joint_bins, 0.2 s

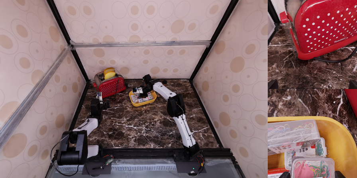R joints 27 143 129 -51 -29 -71, 479 23 69, 11 60 -79, 96 14 25, 53. L joints 0 74 27 23 -5 3, 376 325 135, 91 10 -40, 7 -99 -8, 94. Camera -140 57 880, 65 0 -76, 0 -100 -1

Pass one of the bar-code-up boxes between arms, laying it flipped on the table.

126 94 76 162 111 175 31 129 122 123 133 173 136 255
